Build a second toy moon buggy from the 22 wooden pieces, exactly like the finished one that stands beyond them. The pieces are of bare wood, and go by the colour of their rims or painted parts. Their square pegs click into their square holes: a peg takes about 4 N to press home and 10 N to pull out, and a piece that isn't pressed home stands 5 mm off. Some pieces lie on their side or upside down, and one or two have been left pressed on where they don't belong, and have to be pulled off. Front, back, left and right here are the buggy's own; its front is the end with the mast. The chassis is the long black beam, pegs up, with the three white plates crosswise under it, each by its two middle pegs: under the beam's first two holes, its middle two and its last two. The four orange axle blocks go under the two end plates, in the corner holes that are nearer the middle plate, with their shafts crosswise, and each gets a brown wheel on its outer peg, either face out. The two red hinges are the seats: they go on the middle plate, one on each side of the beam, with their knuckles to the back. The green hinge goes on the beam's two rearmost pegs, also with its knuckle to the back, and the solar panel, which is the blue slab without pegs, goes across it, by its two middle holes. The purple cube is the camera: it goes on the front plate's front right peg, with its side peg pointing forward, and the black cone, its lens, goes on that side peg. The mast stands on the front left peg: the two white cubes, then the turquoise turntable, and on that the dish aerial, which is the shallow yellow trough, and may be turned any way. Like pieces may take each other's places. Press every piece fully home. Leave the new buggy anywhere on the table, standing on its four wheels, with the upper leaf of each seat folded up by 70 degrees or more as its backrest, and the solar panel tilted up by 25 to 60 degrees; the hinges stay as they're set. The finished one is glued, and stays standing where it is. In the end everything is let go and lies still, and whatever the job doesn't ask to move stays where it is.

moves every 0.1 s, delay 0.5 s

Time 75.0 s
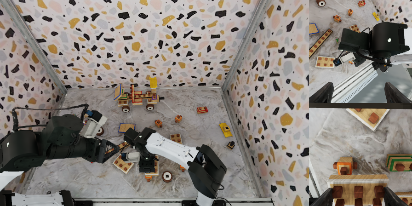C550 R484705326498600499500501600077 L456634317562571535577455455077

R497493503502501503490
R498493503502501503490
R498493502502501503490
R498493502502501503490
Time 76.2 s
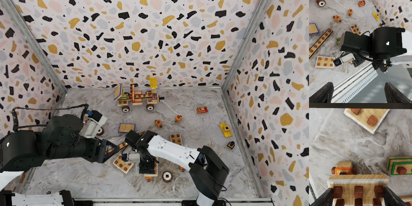C550 R483706327494600501501499600077 L456634317562571535577455455077

R500497502
R500505502
R500510503
R501510502
R501507502
R500504502
R500504502
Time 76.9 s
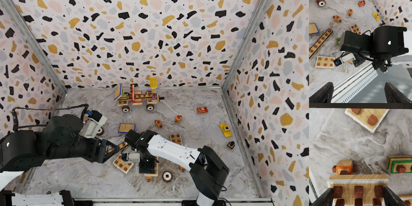C550 R483705326494600501501499600077 L456634317562571535577455455077

R501504501
R501504501
R501504501
R501504501
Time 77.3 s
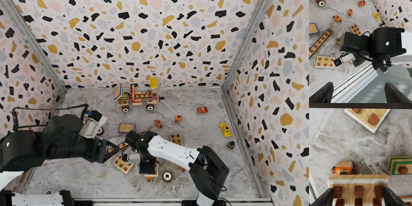C550 R483706326494600501501499600077 L456634317562571535577455455077

R501494501
R501484501
R500491502501500500490
R498500503
R499503502
R500503501
hold
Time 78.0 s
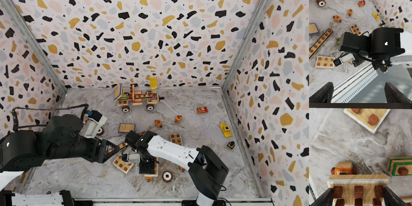C550 R483706326495600501501499600077 L456634317562571535577455455077

hold
hold
hold
hold
